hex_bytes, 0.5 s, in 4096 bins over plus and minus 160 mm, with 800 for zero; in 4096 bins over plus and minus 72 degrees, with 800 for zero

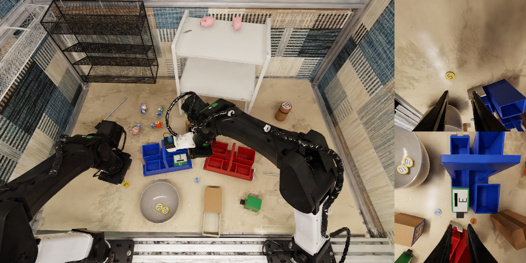R -23 648 303, -33 94 -5, -17 -1 99, 28. L -264 684 241, 3 100 7, 27 -8 96, 38. Camera 744, -1 86 52, 100 1 0

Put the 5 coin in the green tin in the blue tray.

800800800800800800B3E8018107F57F38047FA9A9
